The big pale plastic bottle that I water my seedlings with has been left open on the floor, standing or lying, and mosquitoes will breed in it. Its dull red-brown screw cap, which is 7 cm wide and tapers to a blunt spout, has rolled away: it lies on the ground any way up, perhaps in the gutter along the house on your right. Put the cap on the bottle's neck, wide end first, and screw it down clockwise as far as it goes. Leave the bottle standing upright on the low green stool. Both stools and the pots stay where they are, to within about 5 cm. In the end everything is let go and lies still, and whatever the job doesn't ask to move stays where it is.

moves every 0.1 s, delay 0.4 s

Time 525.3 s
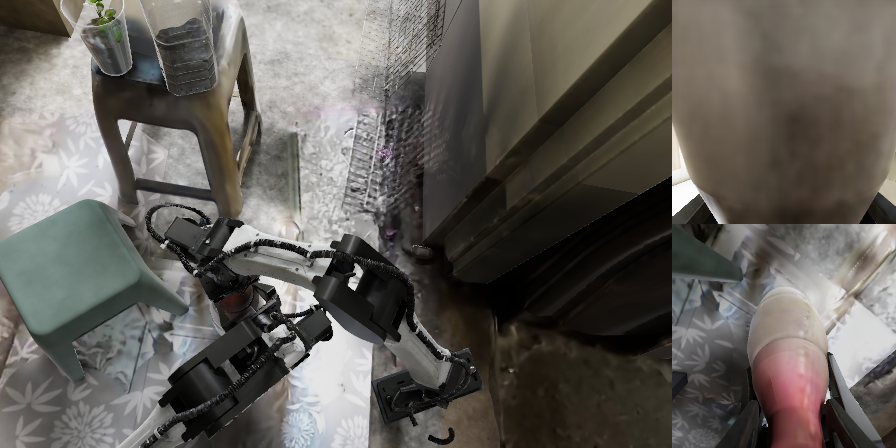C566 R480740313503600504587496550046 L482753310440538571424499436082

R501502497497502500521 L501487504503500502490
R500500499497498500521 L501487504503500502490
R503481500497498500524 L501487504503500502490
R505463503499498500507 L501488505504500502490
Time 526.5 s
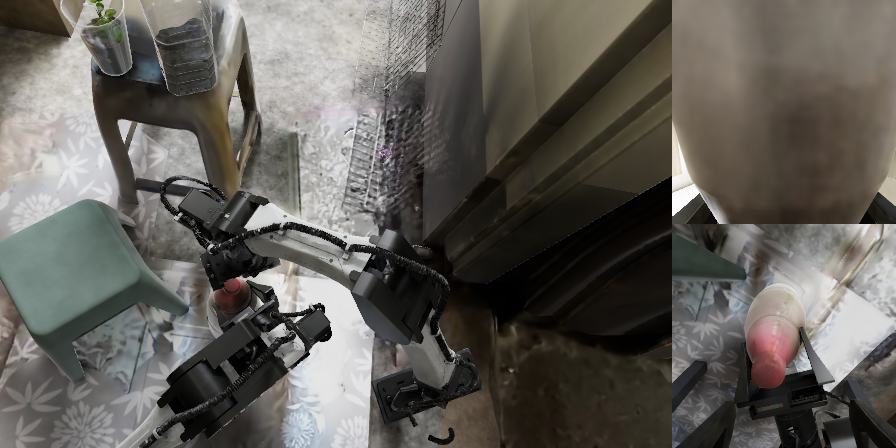C566 R487721316497600498591503542080 L481752310439539569424495435082

R521482504501497513507 L504490507506501500490
R525481509502499515507 L504491506507500500490
R532480512503501517500 L504491506507500500490
R520481514505500515500 L504491506507500500490
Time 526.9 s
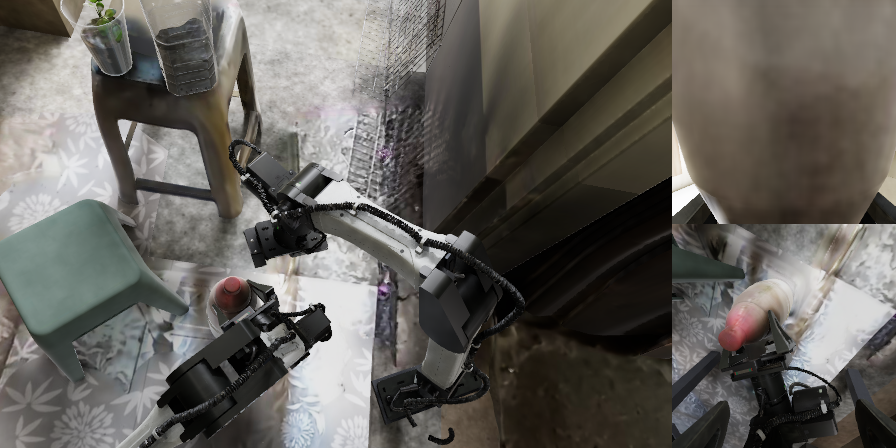C566 R503711320487599493593514534086 L481752310439539569424495435082

R518483513507499515500 L504491506507500500490
R519487514508500516500 L504491506506500500490
R525488514509501516500 L504491506506500500490
R520486516510501515500 L504492506506500500490
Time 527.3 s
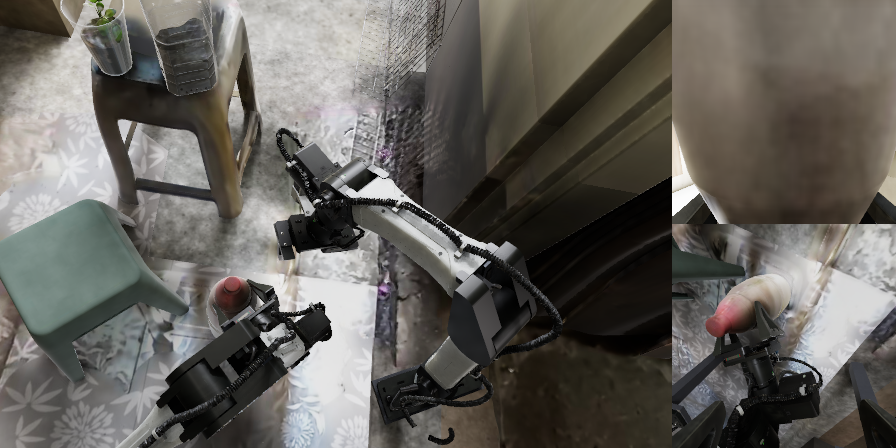C566 R515708322479597490594523526092 L481752310439539569424495435082

R512486516511499514500 L504492506506500500490
R508490514511499512500 L504492505506500500490
R508492513511499511500 L504493505506500500490
R508492513511499510500 L504493505505500500490
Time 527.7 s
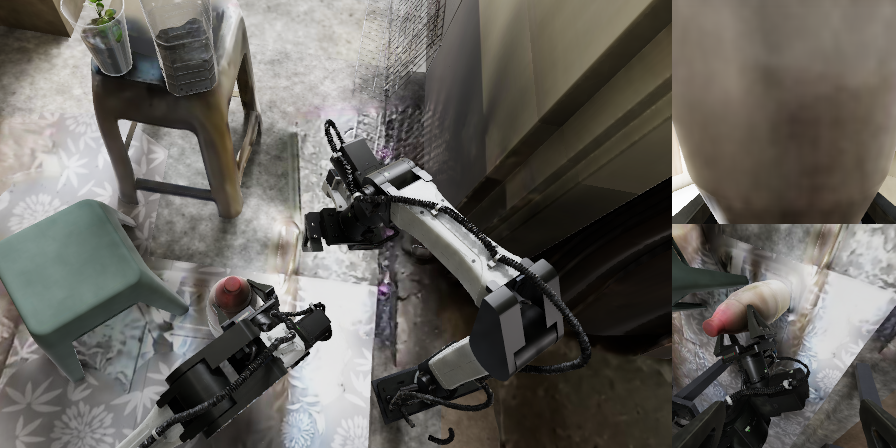C566 R526706325469595493593532517092 L481752310439538569424495435082

R505490513511498510500 L504493505505501500490
R503490512511497509500 L503493505505501500490
R502491511511497508500 L503494504505500500490
R502491511511497508500 L503494504505500500490
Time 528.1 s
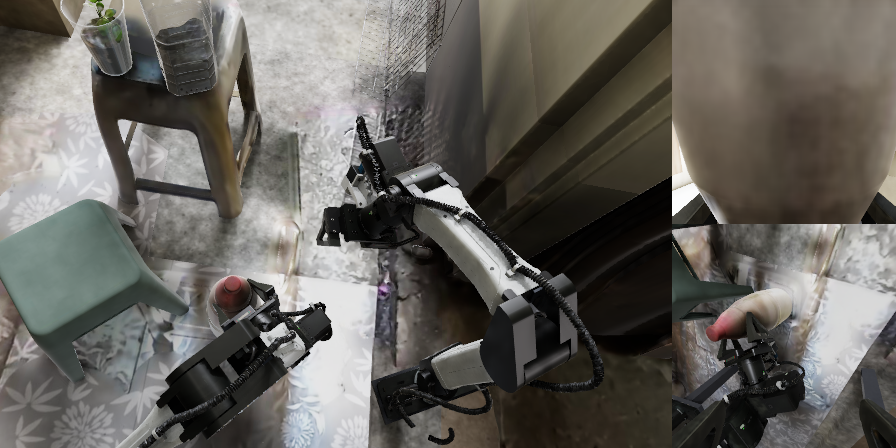C566 R530705326464593496592537514092 L481751310439538569424496435082

R503491511511497508500 L503494504505500500490
R502491511511497507500 L503494504505500500490
R499491510511496506500 L503494504505501500490
R496491509511495505500 L503494504505501500490
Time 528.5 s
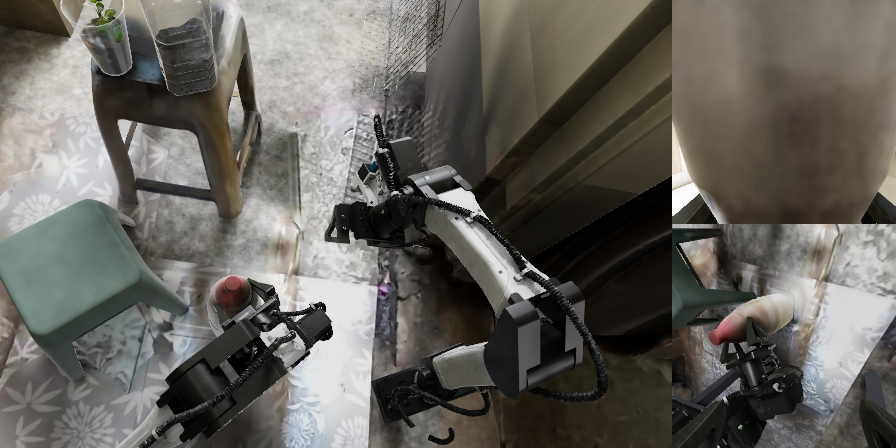C566 R533705328460591498591540511092 L482751310439538570424496435082

R496491508510495505500 L503495504504500499490
R496492508510495505500 L503495504504500499490
R496492508510495505500 L503495503504500499490
R496492508510496505500 L503495503504500499490
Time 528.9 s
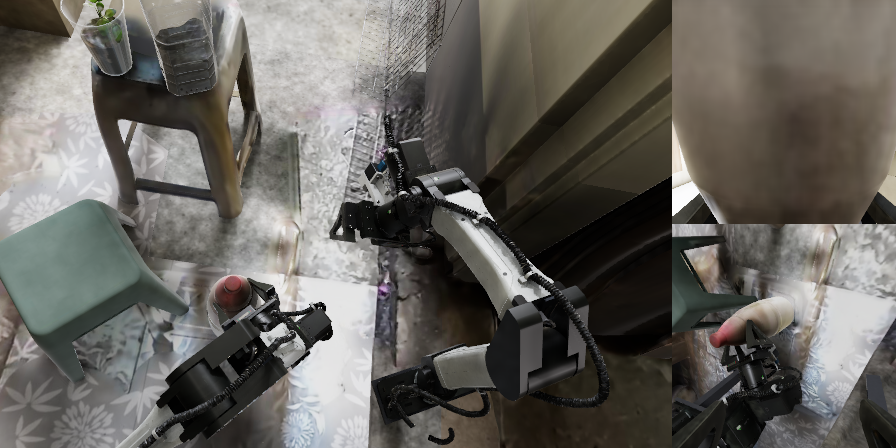C566 R534705329458591500590542510092 L481751310439537570424496435082

R496492508510496505500 L503495503504500500490
R496492508510496505500 L503495503504501500490
R496491508510496505500 L503495504504501500490
R496491508510496505500 L503496503504501500490
R496492508510496504500 L503496503503500499490
R497492508510496504500 L503496503503500499490
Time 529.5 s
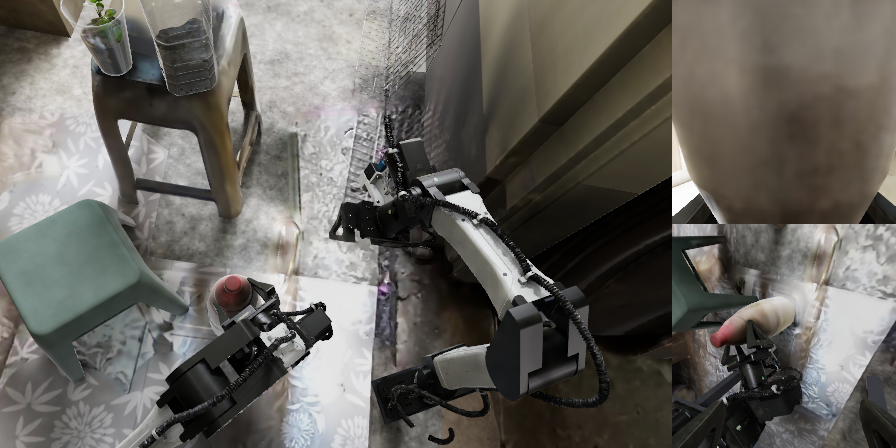C566 R534705329458591500590542510092 L482751310439537570424497435082

R497492508510496504500 L503496503503500499490
R497492507509496504500 L503480503504501499490
R497492508509496504500 L503464503504501499490
R497492508509496504500 L502443503504501499490
R497492508509496504500 L499432501
R497492508509496504500 L495429499500501503490
R497492508509496504500 L491431497498501505490
R497493507509496504500 L487434496497501507490
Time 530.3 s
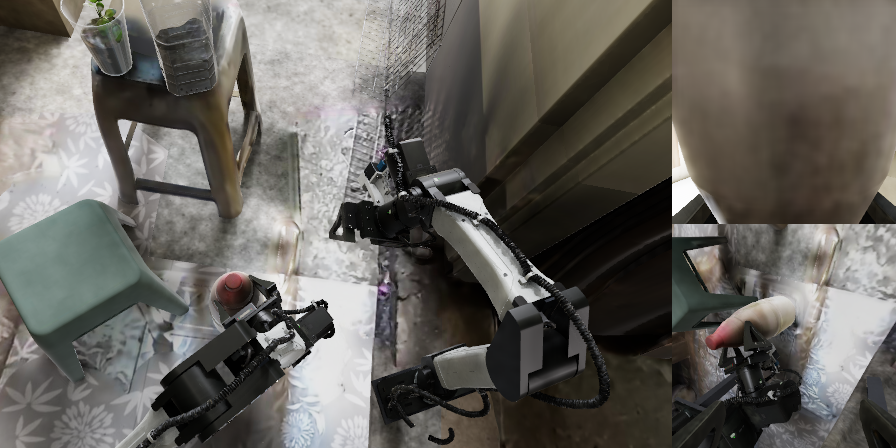C566 R534704329457591500590542510092 L483745311440537571424501435082

R497495505506497503500 L485435497496500507490
R498498503504498502500 L484433499497499507490
R498500502 L485430501498499505490
L481428503499498504490
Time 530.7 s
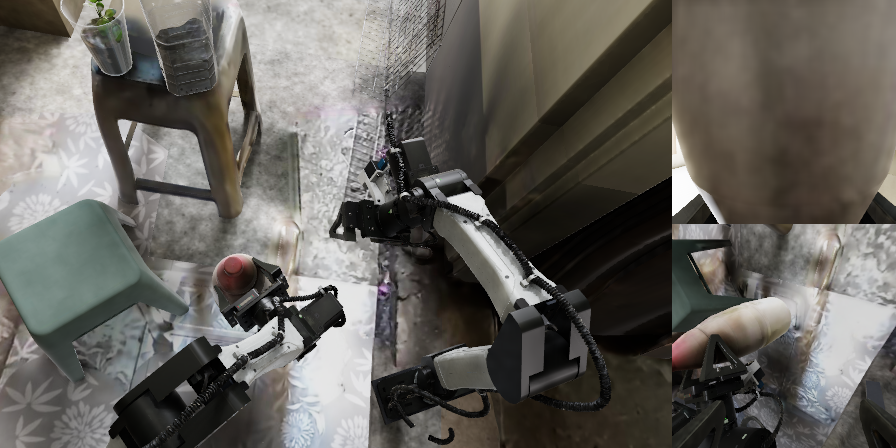C566 R534703330456590503589543513092 L484721313442537573423507436082

L477427503499497504490
L469432504499494504490
L463437505499493504490
L453446505498490504490
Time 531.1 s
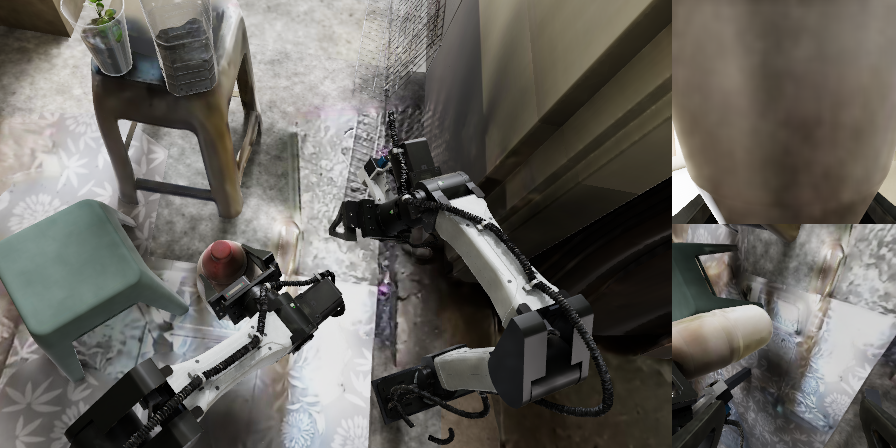C566 R533703330455589505588544516092 L479698313440537571424503435082

L446451505498488504490
L448463506498488504490
L454473505499488503490
L459480505499489503490
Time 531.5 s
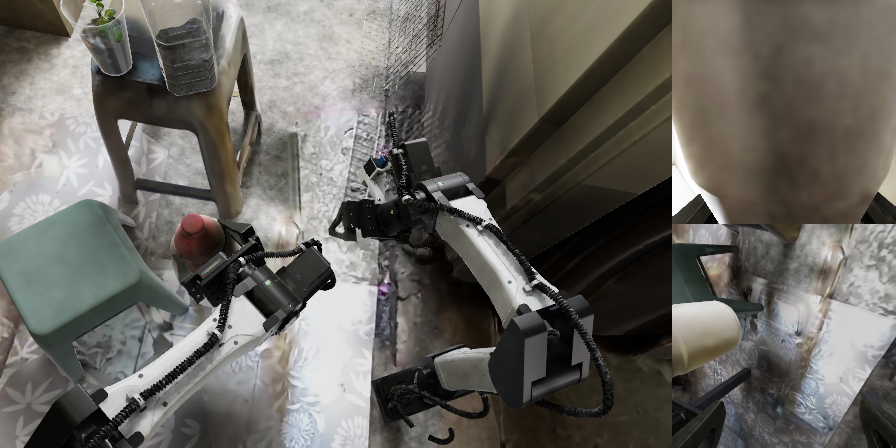C566 R533703331454589506588544517092 L470679314435537567429504429082

L475486505500493502490
L474489506501493501490
L470491507501491501490
L462491509501489501490
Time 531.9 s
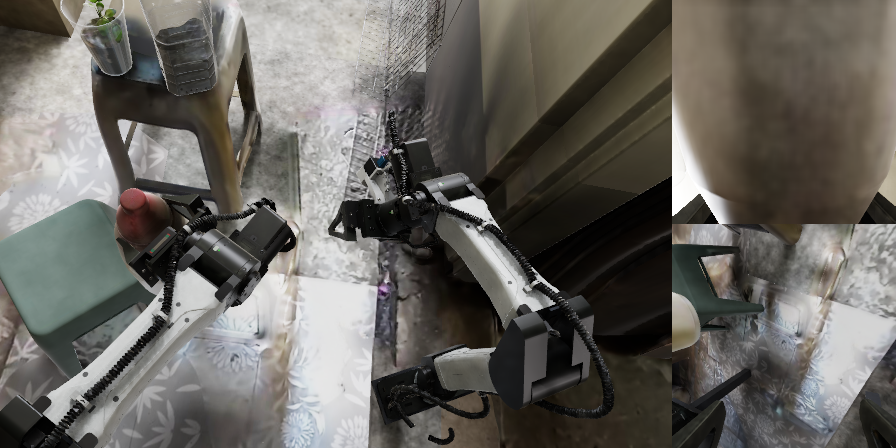C566 R533702331454588506588545517092 L452668316425536555441501419082

L470491508501491500490
L472497509500491501490
L471500510499491501490
L466503513500489501490
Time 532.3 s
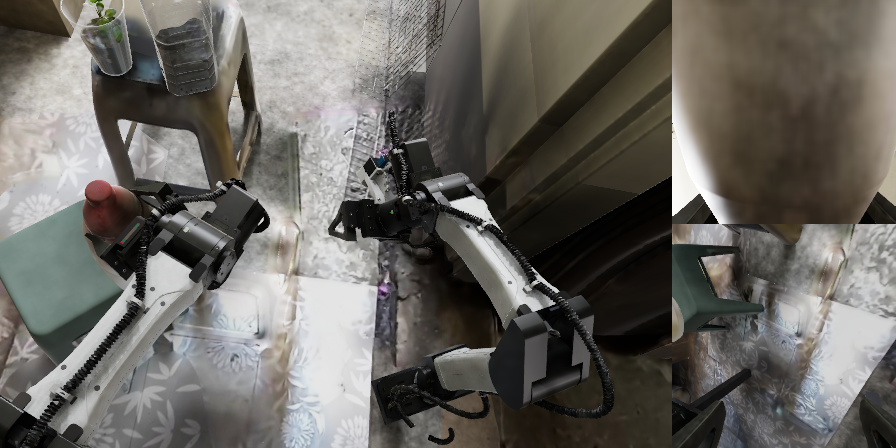C566 R533702331454588506588545517092 L439665317418536545451500413082

L473507513499491501490
L472513514497491502490
L472516515497491502490
L466516517498489501490
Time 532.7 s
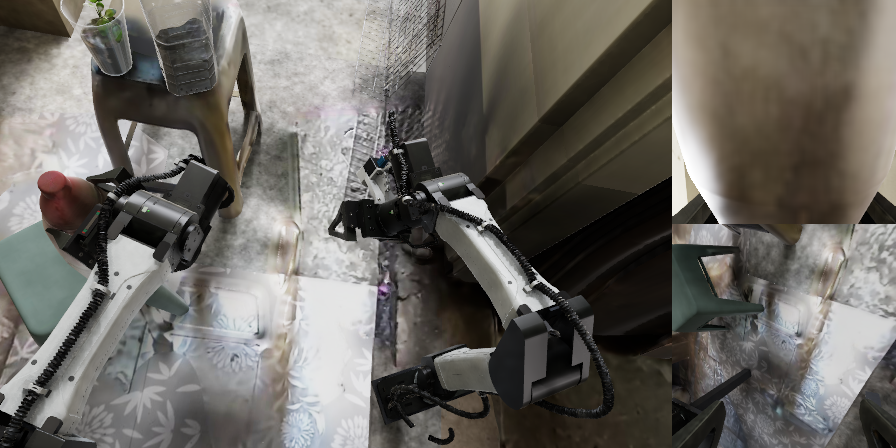C566 R533702331454588506588545517092 L429662317415536538461502408082

L472514516499491501490
L472517516499491501490
L472521515499492501490
L468524517499491501490
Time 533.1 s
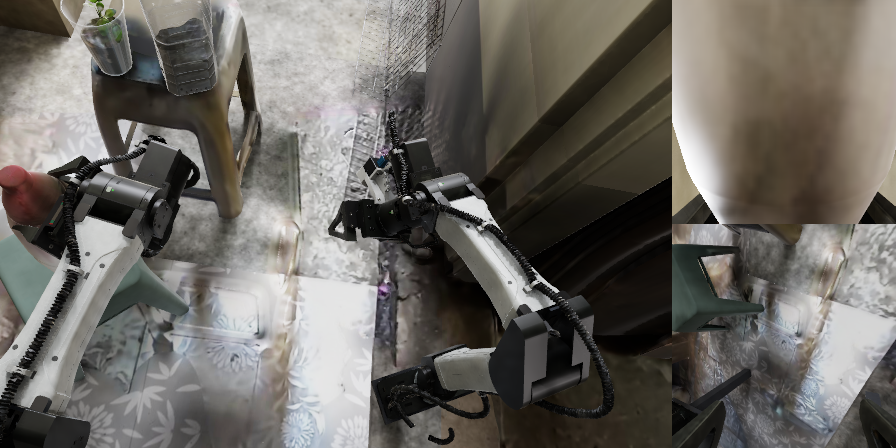C566 R533702331454588506588545517092 L416663318410536525474501404082

L469533517500491501490
L475539518500493501490
L487534519501497501490
L496537517
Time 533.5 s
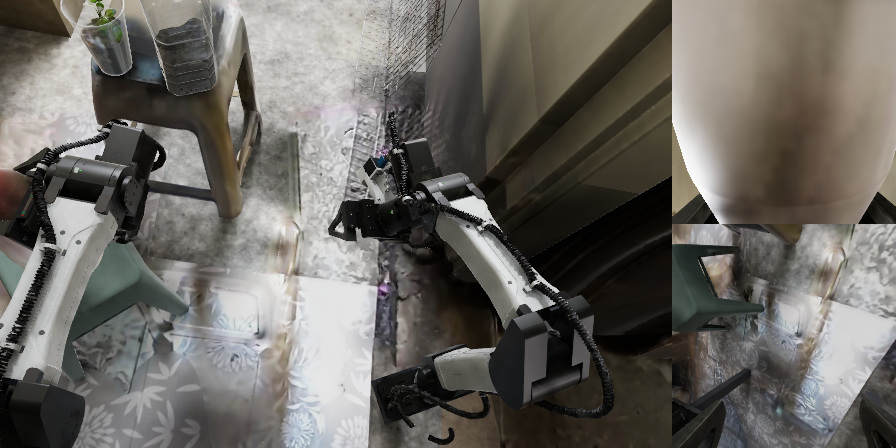C566 R533702331454588506588545517092 L405665319408536514485500401082

L500538515
L501537514
L501533513
L501530514
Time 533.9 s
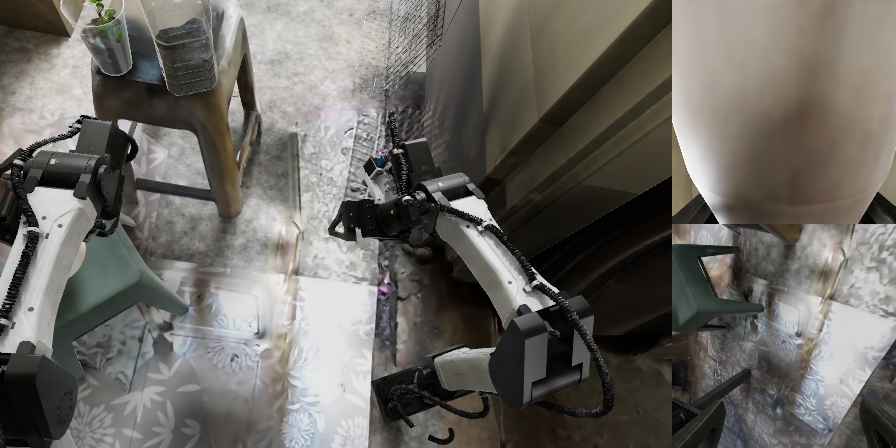C566 R533702331454588506588545517092 L398671320407536508492500400082

L501530513
L500528512
L500527512
L500527511
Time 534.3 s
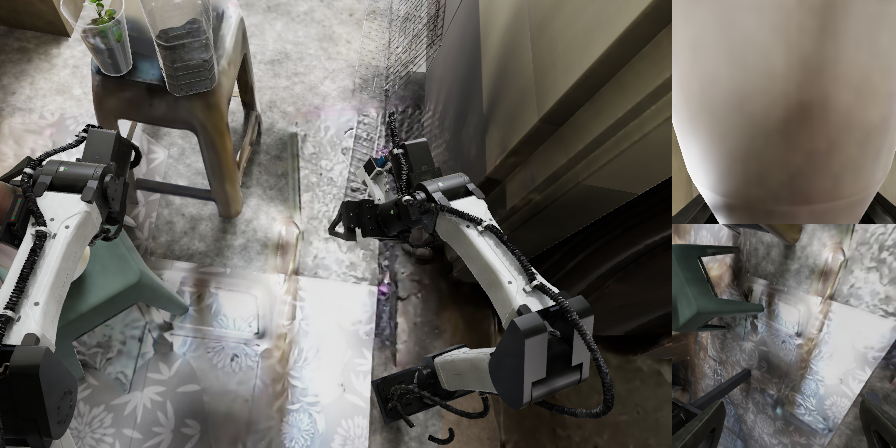C566 R533702331454588506588545517092 L398677320407536508491500400082

L500527511
L501529511
L500526511
L500523510
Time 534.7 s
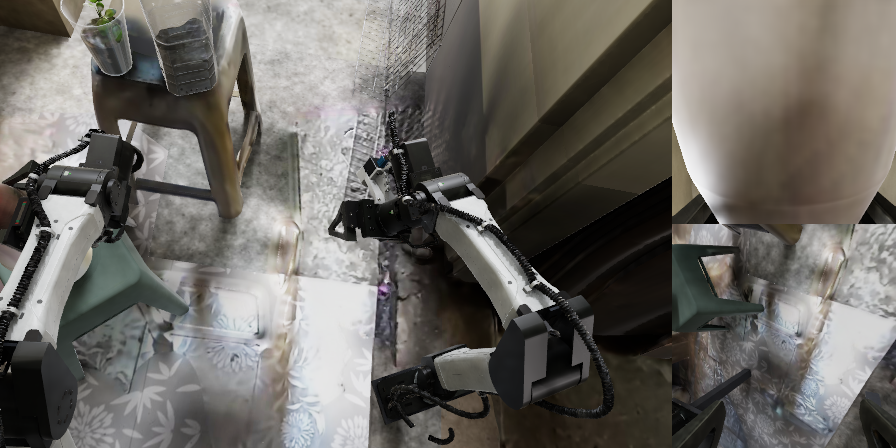C566 R533702331454588506588545517092 L398680321407536508491501400082

L500521510
L500520510
L500519509
L500519509
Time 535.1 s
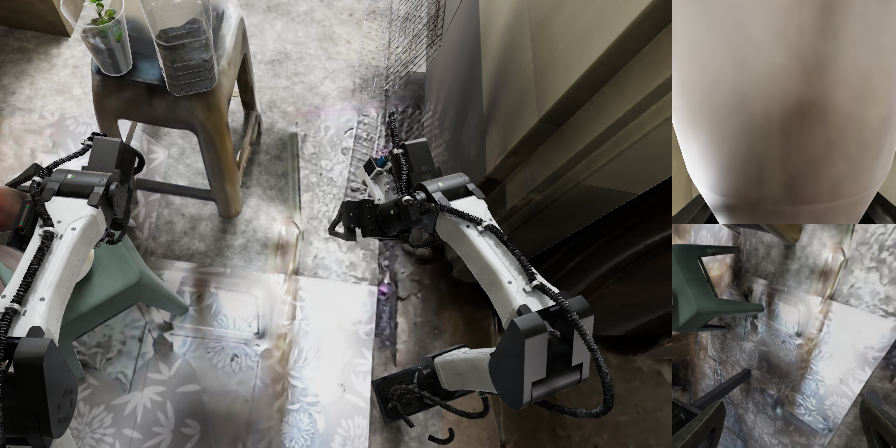C566 R533702331454588506588545517092 L398682321407536509491501400082

L500519509
L500519509
L500519509
L500519509
L500517508
L500511505
L501508503
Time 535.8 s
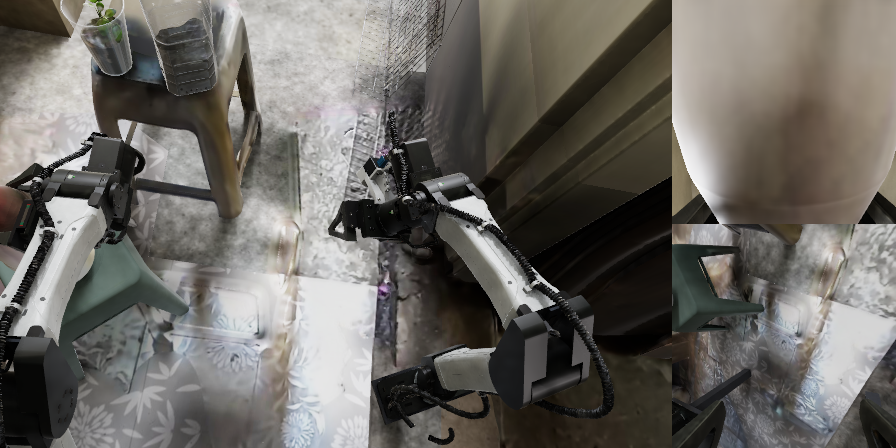C566 R533702331454588506588545517092 L398683321407536509491502400082

L501508502
L501508502
L501509502
L501509502
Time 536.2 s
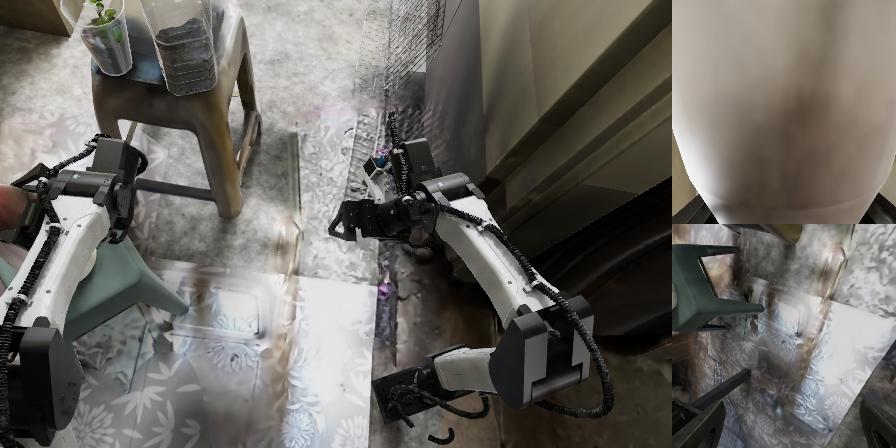C566 R533702331454588506588545517092 L398685323407534509491500400082

L501508502
L501509502
L501509502
L501509502
L501509502
L501504501500500499514
L500500500500500499513
L504495499500500499512
L510496499499500495500
L519493499499502493500
L527491498498503493500
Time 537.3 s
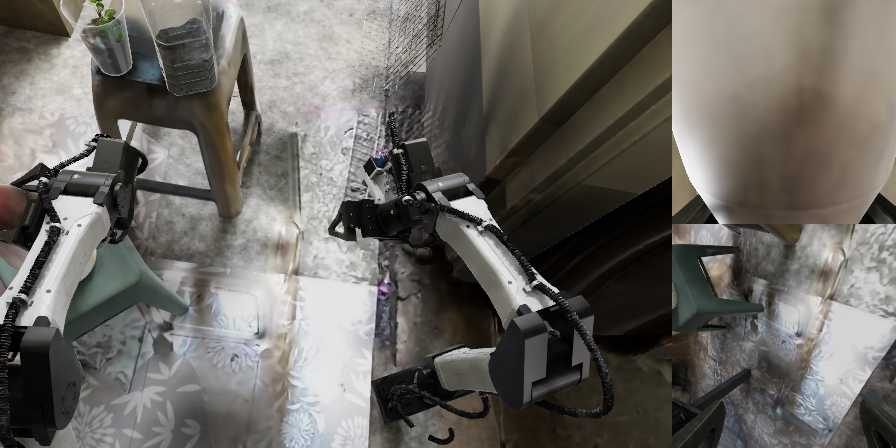C566 R533702331454588506588545517092 L397684323405531509491501400093

L539495496496506493500
L546495495495508492500
L535502493494506492500
L534501492494507492500
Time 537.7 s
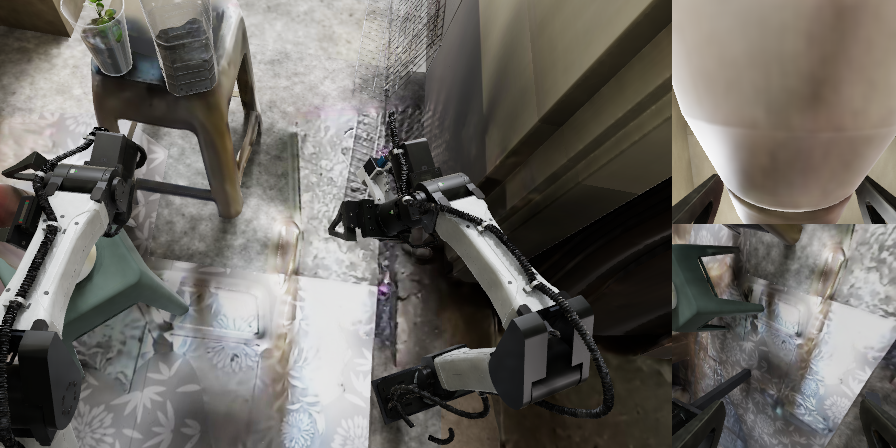C566 R533702331454588506588545517092 L399677323404528510491504400093

L534499491494507493500
L533497491495507492500
L534494491496508492500
L529493490497506492500
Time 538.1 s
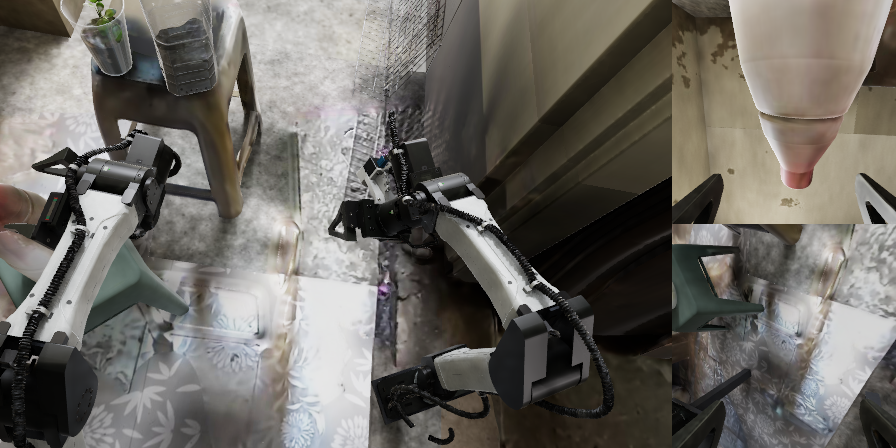C566 R533702331454588506588545517092 L410673324405528517483503402093

L524492489497505492500
L521491489498504492500
L516493489498503492500
L514493489498503492500
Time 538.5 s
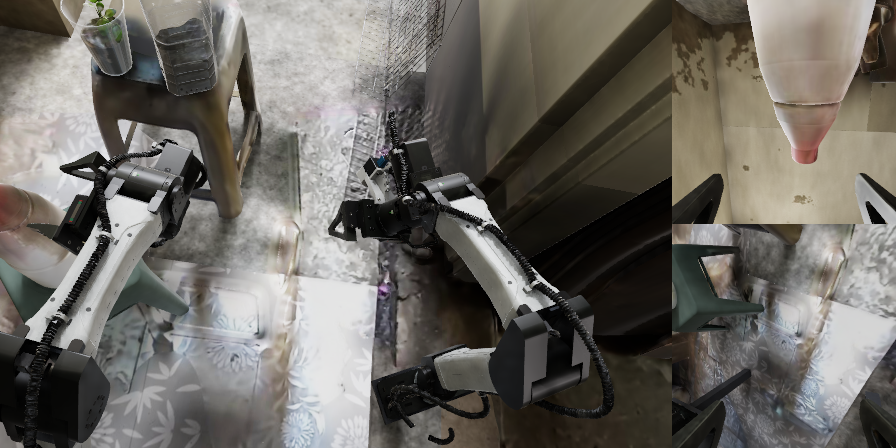C566 R533702331454588506588545517092 L419672324407528524475500403093

L512493489498502492500
L513492489498503492500
L514493489498503492500
L514493489498503492500
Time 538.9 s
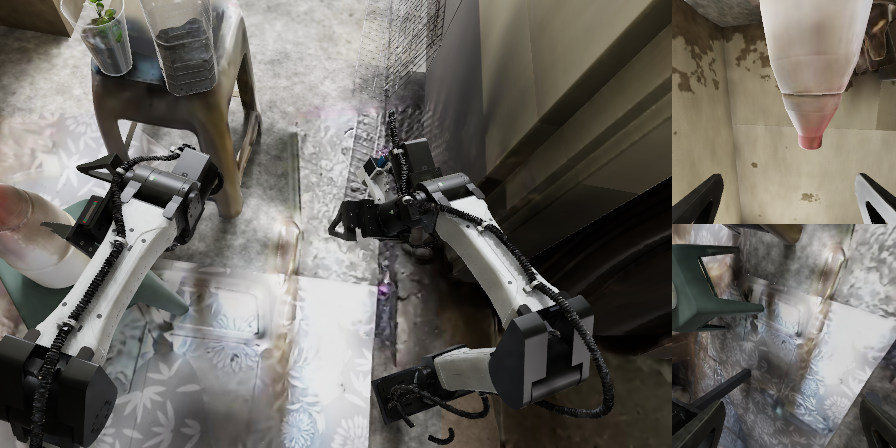C566 R533702331454588506588545517092 L424670324408528528470499405093

L512495489497502492500
L508496490497501492500
L506498490497501492500
L505500490497501492500
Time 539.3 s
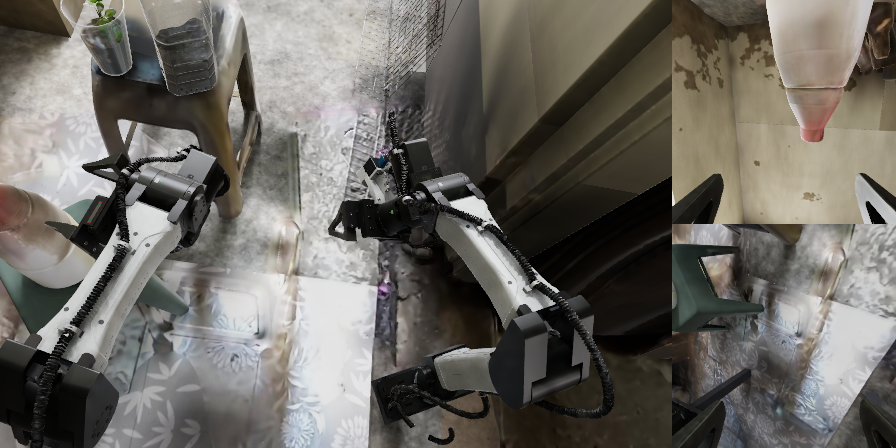C566 R533702331454588506588545517092 L427669324409528531468500405093

L505500490497500492500
L505501490497500492500
L505501490497500492500
L505501490497500492500
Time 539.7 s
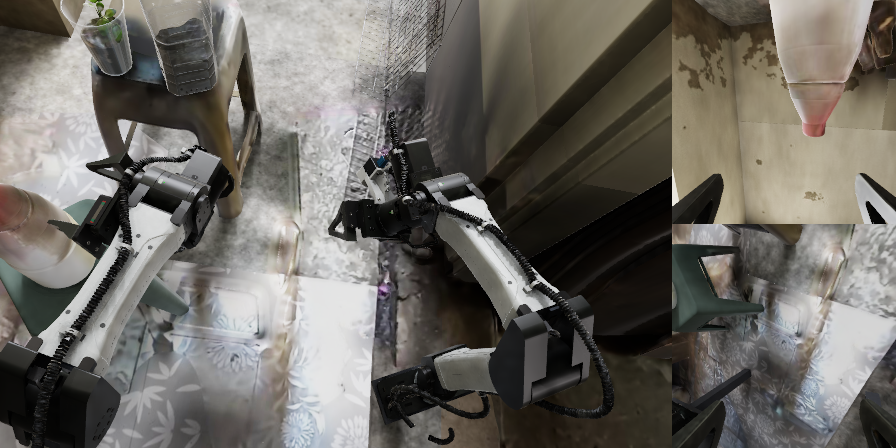C566 R533702331454588506588545517092 L428667324409528532467500406093

L505501490497500492500
L506501490497500492500
L506501491497500492500
L506501491497500492500
L506502491497501492500
L506503491497501492500
L506504491497501492500
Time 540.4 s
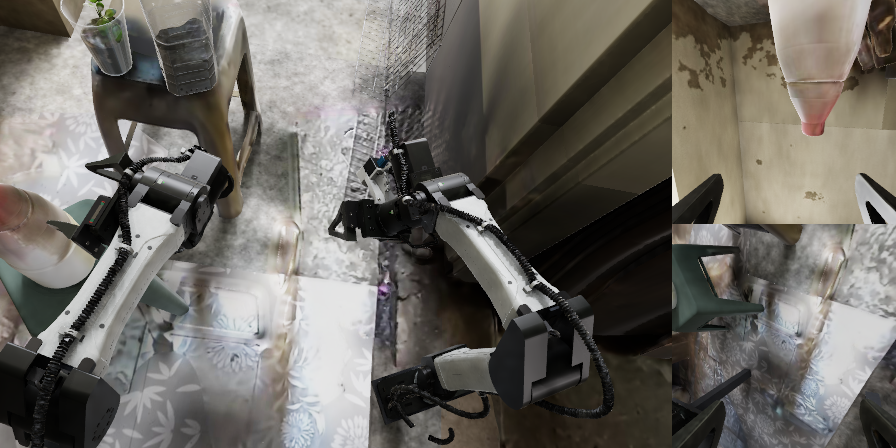C566 R533702331454588506588545517092 L428667323409528532467500406093

L506504491497500492500
L506504491497500492500
L506504491497501492500
L506504491497501492500
L506504491497501492500
L506504491497501492500
L506504491497501492500
L506504491497501492500
L506504491497501492500
L505505492496500492500
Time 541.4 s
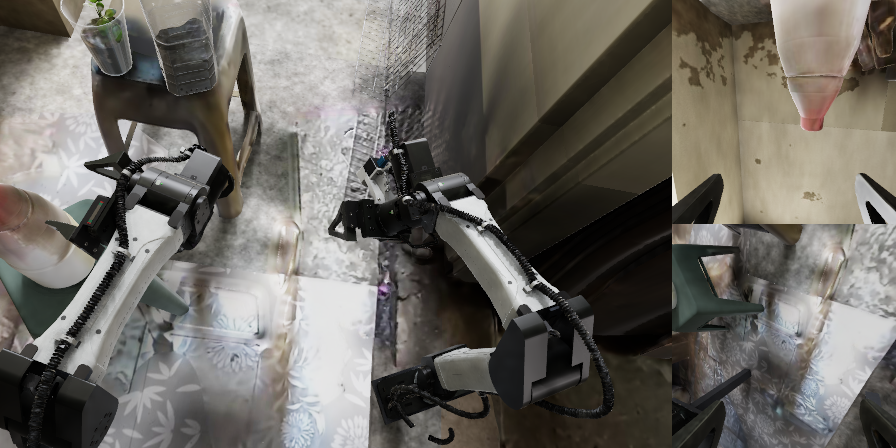C566 R533702331454588506588545517092 L428665323410528533467502406093

done
